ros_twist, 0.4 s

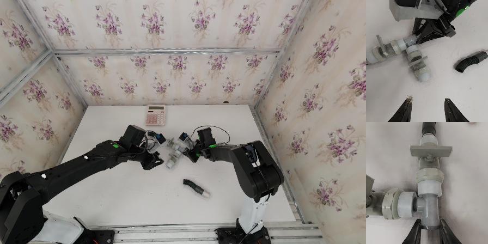R 380 -88 26, 36 60 -71, 85 -53 -2, 25. L 289 36 128, 24 -59 -77, -85 -51 12, 43. Camera -57 -60 791, 64 -2 -77, -2 -100 1

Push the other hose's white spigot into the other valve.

right_twist: {linear: {x: 0.000, y: 0.000, z: 0.000}, angular: {x: 0.00, y: 0.00, z: 0.00}}
right_gripper: {position: 0.000}
left_twist: {linear: {x: -0.060, y: -0.065, z: -0.005}, angular: {x: 0.10, y: -0.23, z: -0.67}}
left_gripper: {position: 0.045}
